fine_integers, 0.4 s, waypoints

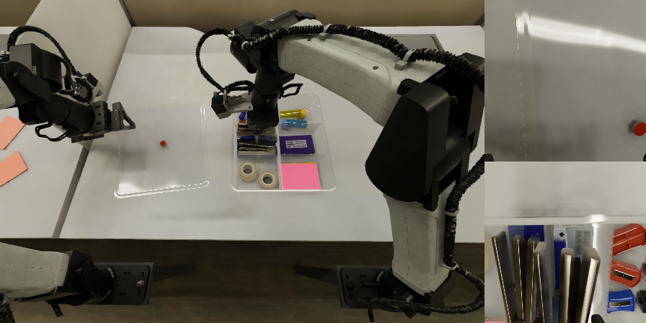R 363 -30 85, -3 11 -99, 100 1 -3, 30. L 357 342 78, 30 -19 -93, 13 -96 24, 93. Camera 51 1 548, 42 1 -91, 1 -100 -1
36275,-2985,8522,-21407,-21624,-848,2961,35684,34242,7753,28809,2360,4247,9348

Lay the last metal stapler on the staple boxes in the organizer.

36718,-2968,9391,-21359,-21829,-1113,1542,35603,33976,6524,28421,2574,4029,9364
